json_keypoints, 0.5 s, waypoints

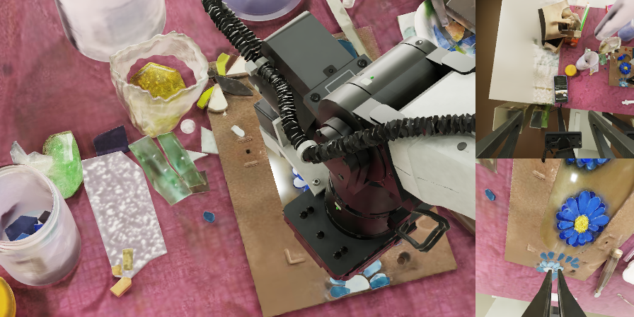R 334 -123 40, -1 -1 -100, 29 -96 1, 8. L 280 272 306, 47 0 -88, 0 -100 0, 94. Camera 150 46 772, 36 -14 -92, -35 -94 0
{"right": {"points": [335.6, -122.0, 160.2, 330.2, -109.7, 40.1, 338.4, -137.0, 40.3]}, "left": {"points": [223.1, 272.5, 412.2, 279.9, 215.3, 306.6, 279.9, 329.3, 306.3]}}

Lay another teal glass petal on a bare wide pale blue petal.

{"right": {"points": [328.1, -136.1, 159.7, 330.2, -124.2, 39.7, 325.9, -148.9, 39.8]}, "left": {"points": [223.0, 272.5, 412.3, 279.8, 215.2, 306.7, 279.8, 329.2, 306.5]}}
